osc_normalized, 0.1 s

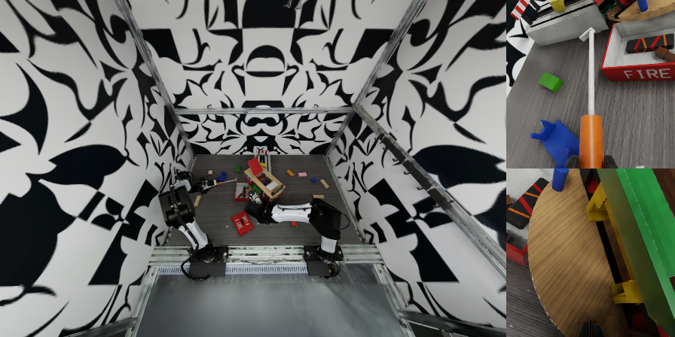R 273 31 77, 75 4 -66, 37 -85 38, 0. L 384 316 112, 47 -75 -47, -84 -21 -50, 15. Camera -116 79 904, 62 -1 -78, -1 -100 1

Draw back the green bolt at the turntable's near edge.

[0.000, 0.000, 0.000, 0.000, 0.000, 0.000, 1.00, 0.000, 0.000, 0.000, 0.000, 0.000, 0.000, 1.00]
